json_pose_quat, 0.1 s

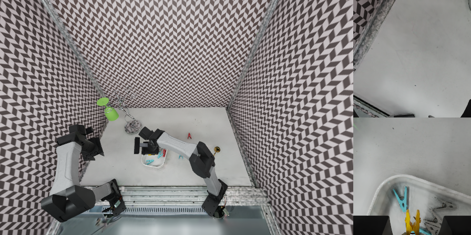R 230 76 107, 1 43 -90, 99 15 8, 15. L 175 388 177, 26 15 -96, 50 -87 0, 49. Camera -113 -88 881, 64 2 -77, 0 -100 -2
{"right": {"position": [0.230, 0.076, 0.107], "rotation": [0.140, -0.630, -0.745, -0.171], "gripper": 0.015}, "left": {"position": [0.175, 0.388, 0.177], "rotation": [0.038, -0.956, -0.254, -0.144], "gripper": 0.049}}

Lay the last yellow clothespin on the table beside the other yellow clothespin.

{"right": {"position": [0.254, 0.049, 0.146], "rotation": [0.131, -0.698, -0.682, -0.177], "gripper": 0.000}, "left": {"gripper": 0.048}}
